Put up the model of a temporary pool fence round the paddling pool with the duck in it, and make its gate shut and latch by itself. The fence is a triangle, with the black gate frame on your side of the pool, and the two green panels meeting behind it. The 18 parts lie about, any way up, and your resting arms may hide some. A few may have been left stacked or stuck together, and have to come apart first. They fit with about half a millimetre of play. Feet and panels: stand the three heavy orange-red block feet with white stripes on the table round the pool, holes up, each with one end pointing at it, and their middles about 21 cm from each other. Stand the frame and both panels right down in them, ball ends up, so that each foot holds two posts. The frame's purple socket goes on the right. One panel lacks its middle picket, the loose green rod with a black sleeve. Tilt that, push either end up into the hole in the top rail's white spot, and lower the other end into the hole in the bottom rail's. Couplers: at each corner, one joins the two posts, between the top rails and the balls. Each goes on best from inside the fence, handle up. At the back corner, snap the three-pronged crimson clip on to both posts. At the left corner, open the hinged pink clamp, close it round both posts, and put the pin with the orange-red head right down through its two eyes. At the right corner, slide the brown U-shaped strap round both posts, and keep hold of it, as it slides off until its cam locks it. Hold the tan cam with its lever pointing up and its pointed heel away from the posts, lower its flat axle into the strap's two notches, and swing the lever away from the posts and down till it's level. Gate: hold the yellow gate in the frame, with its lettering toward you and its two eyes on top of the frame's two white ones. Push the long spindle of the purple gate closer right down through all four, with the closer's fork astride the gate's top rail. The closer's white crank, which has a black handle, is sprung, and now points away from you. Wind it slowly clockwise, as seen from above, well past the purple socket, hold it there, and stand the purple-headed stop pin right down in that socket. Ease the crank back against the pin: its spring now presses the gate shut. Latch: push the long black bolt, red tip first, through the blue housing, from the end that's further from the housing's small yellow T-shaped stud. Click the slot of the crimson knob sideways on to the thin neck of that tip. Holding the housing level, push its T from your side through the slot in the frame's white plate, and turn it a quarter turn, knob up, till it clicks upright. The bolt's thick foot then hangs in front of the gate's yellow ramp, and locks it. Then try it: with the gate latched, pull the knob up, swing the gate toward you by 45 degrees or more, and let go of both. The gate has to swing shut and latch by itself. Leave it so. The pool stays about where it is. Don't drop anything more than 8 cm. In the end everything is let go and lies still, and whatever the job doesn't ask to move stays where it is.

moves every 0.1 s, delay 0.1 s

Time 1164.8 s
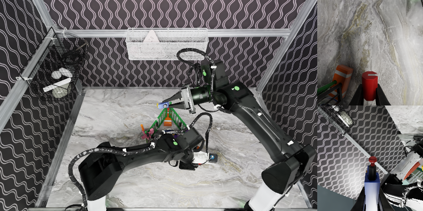C551 R503623353404526491525571434016 L540695332557581513484526405019

R528434444506499508490 L512386534522493454490
R531435439507499508490 L502375527525495452490
R533436436508499508490 L495364522527495449490
R534443434508499508490 L481362512529496448490
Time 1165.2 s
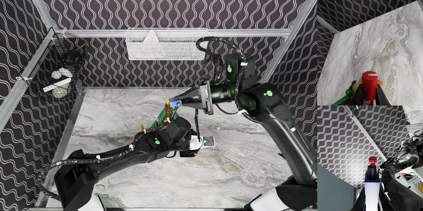C551 R511602338402517493518579441016 L542668340581549531506546411019

R535449433507499508490 L470363505530496448490
R536457431506499507490 L455372494531497450490
R537461431505498507490 L445378485531497452490
R538471427503497505490 L435388474532497454490
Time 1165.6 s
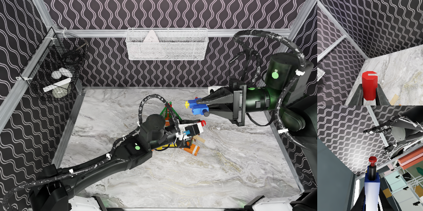C551 R523583316400507494509587451016 L532634342591496542537557427019

R539481425500496502490 L428395465533497455490
R531492433498493499490 L427420469528492463490
R524500442497491497490 L428443476523486471490
R497519478490488491490 L457463466516494480490
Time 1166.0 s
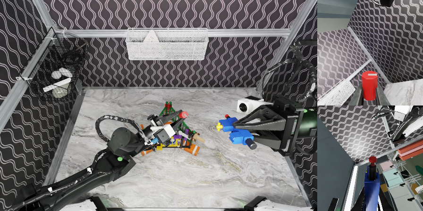C551 R534575295401503490507590457016 L516616335582460540557557441019

R473536511484487485490 L485476455511502486490
R454549537479487481490 L497481466508503491490
R445556548478489479490 L497486481505501494490
R454552538482491482490 L489486498504496495490
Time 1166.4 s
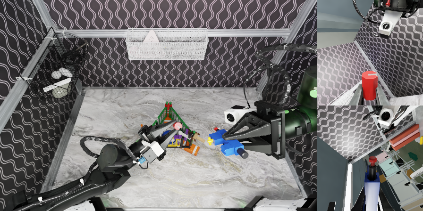C551 R526583297404513474525580446016 L513611323579448533560556443019

R465543522487491486490 L488487501503495495490
R481526505493493492490 L488487501503495495490
R488517499496494495490 L488487500503495495490
R495509496498496497490 L490489500503496496490
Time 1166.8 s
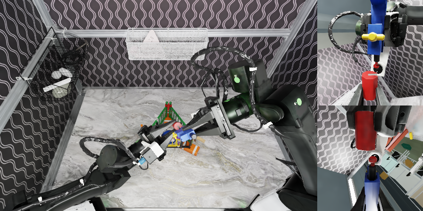C551 R512598309410523464542564435016 L512610323577446534563555445019

R499503494499497499490 L493492500502498497490
R502501493 L497496500
R503500492
R503500492
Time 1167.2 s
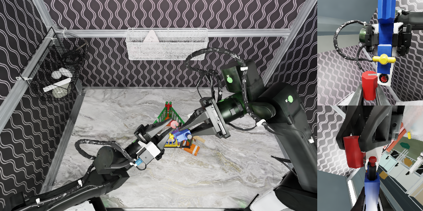C551 R511599310410524463543563435016 L510608323575443534565554447019

R503500492
R503500493
R503500494
R502499496
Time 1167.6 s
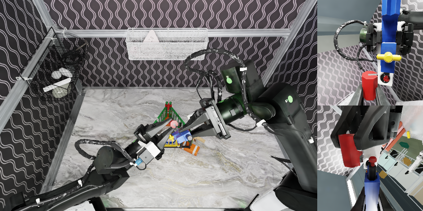C551 R511599309411524462544563436016 L510608323575443534565554447019

R502499497
hold
hold
hold
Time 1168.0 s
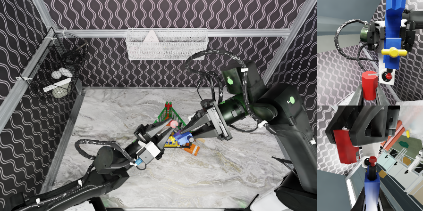C551 R511599308411523461544563436016 L510608323575443534565554447019

hold
L502501499500499501490
L503501498499498500490
L504500496
L505500494499500500490
L505500494
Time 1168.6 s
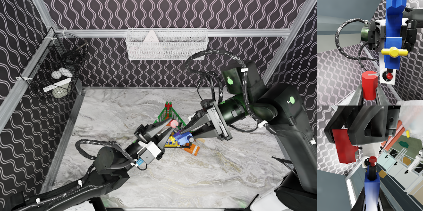C551 R511599308411523461544563436016 L510608323574443536566554448019

L504500496
L503500497
L502499497
L502500497
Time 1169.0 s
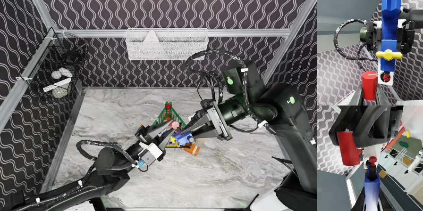C551 R511599308411523461544563436016 L511608323574443536566554448019

L502499497
L502499497
L501499499
hold
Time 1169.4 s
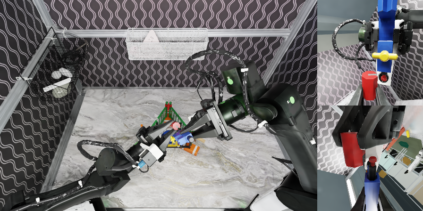C551 R511599308411523461544563436016 L511608322575444536566554447019

L499498500
L500498500
hold
L499498500
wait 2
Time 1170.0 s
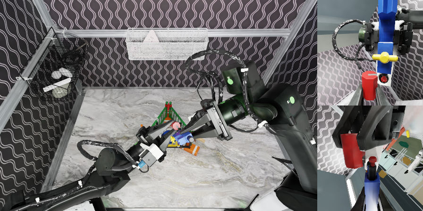C551 R511599308411523461544563436016 L511608322575444536566554447019

hold
L500500499
L501500498501499500490
L501501497
L502501497
L502502498
L502503499
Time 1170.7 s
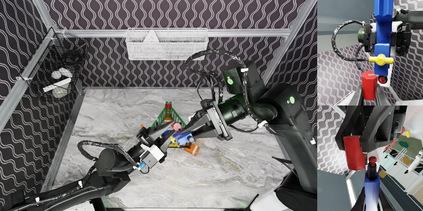C551 R511599308411523461544563436016 L512608321574444536566554448019

L502503499
L502504499
L503505499
L503506499
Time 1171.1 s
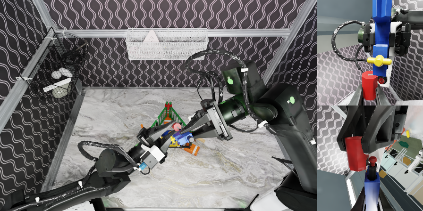C551 R511599308411523461544563436016 L512608321574443536566554449019

L504507499
L505509499499500501490
L505509499
L504509500
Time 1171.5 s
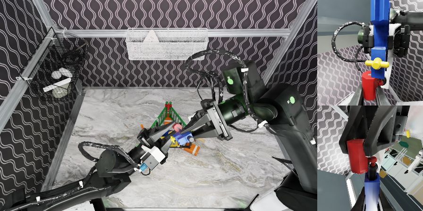C551 R511599308411523461544563436016 L512608320574443536567554449019

L504509500
L504509500
L504509500
L504509500
L504509500
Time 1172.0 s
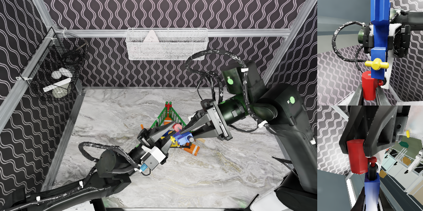C551 R511599308411523461544563436016 L512608320573443536567554449019

L504509500
L504508501
L504506500
L503506500
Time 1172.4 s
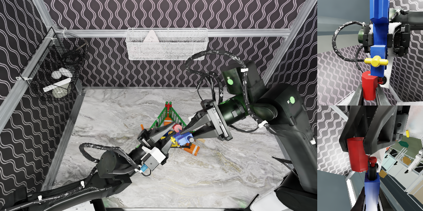C551 R512599307411524461545562436016 L512608320573442536568553449019

L503505500
L503505500
L503503500
hold
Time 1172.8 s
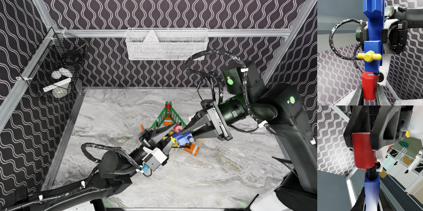C551 R512599308411524461545562436016 L513610320574444537566554448019

L499498501
L499498501
L499498501
L499498501
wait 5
L501499499
hold
L502500499
L503501499
L504502498
L504503498
L503502498
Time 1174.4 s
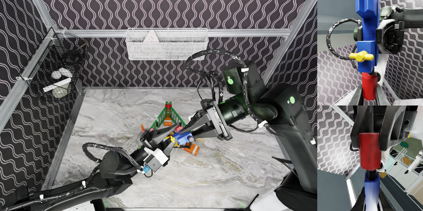C551 R511599308411523461544563436016 L514611320575444536566555448019

L502502499
L502502499
L502502499
L502502499
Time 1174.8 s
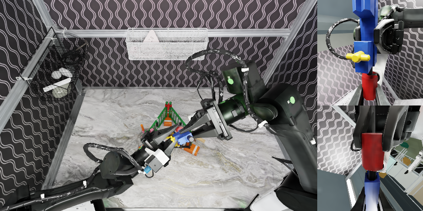C551 R511599308411523461544563436016 L515611320574444537566554448019

L502502499
L502503499
L501503499
L501503499
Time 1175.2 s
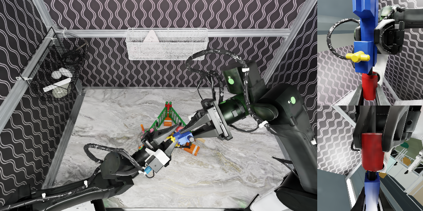C551 R512598308411523461544563436016 L515610320574443537567554449019

L501503499
L501503499
L501502500
L501502500
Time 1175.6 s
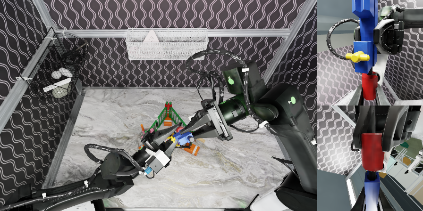C551 R512599308411523461544563436016 L515611319574443537567554449019

hold
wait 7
L500500500500500500516
L500499500500500500516
L499499500500500500511
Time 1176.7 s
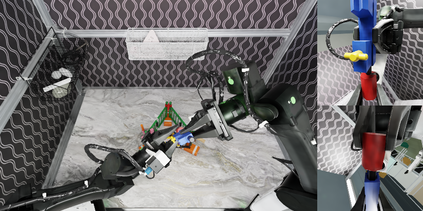C551 R512598308411523461544563436016 L516613319575445536565555448033

L495492500
L495492499
L495492499
L495492500
L495492500
L495492500
L496493499
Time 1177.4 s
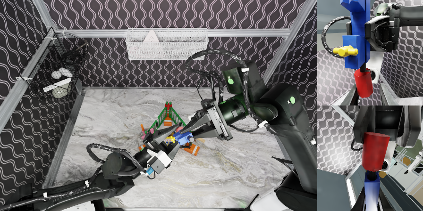C551 R511599308411523461544563436016 L516613319576446537565555448033

L496493499
L496493499
L496493500
L497493500
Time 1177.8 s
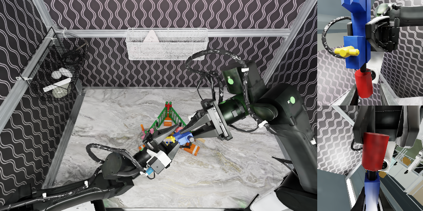C551 R511598308411523461544563436016 L516612319575445537565555448033

L498494500
L498494499
L498495500
L498496500
L498497500
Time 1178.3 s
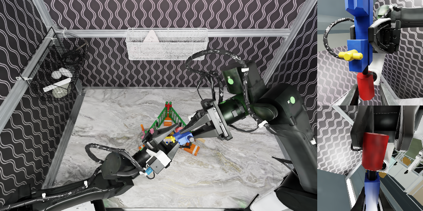C551 R511598308411523461544563436016 L515611319575445536566555448033

L499498499
hold
L489505496501501498500
L479512492502503497500
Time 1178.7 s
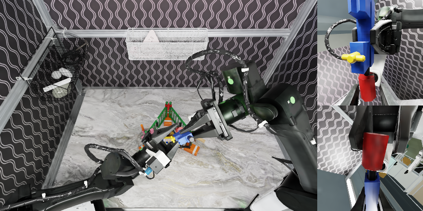C551 R511598308411523461544563436016 L515611319574443536566554448033

L474526494501501499500
L475539501498499502500
L487533504497499504500
L496523504497500503500
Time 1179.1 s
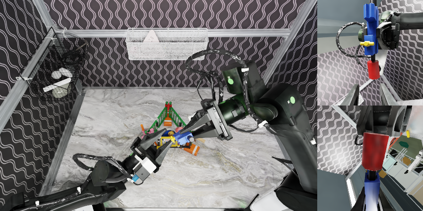C551 R511598308411523461544563436016 L506617317573441536568554451033

L502513503497501502500
L503513503497501503500
L504514504497501503500
L504515504497501503500
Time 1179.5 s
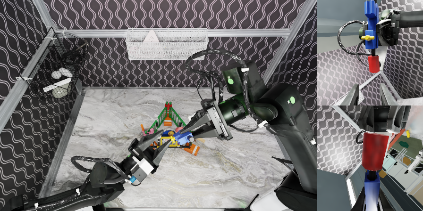C551 R511598308411523461544563436016 L505617317572441535568554450033

L504514503497501503500
L503510502498500502500
L501504501
L501502501
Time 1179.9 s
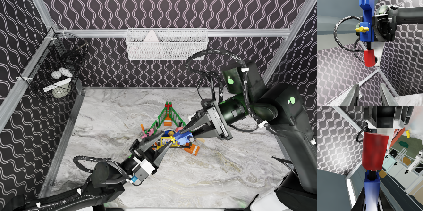C551 R511598308411523461544563436016 L506620318574443536567554449033

hold
hold
hold
hold
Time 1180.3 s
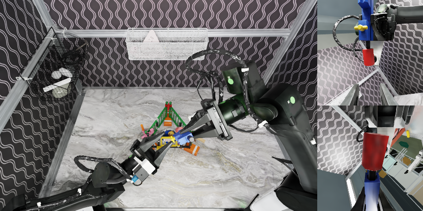C551 R511599308411523461544563436016 L506620318574443536566554449033

hold
L501524526488495511500
L503549552477489522500
L487555571470482524500
L473548575469478521500
L455536568471476514500
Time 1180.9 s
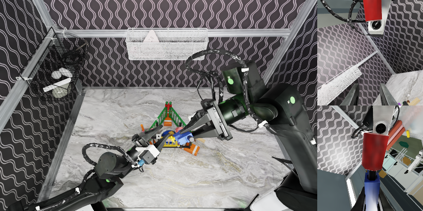C551 R511599308411523461544563436016 L502635338574470561565556449033

L446531560472476510500
L437532549471475507500
L432532541471475505500
L427531528471475502500
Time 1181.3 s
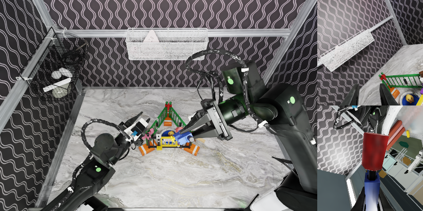C551 R511599308411523461544563436016 L482645358552497586576549456033

L424530520471474500500
L423525508473474497500
L423519500476473495500
L431503495485475494500
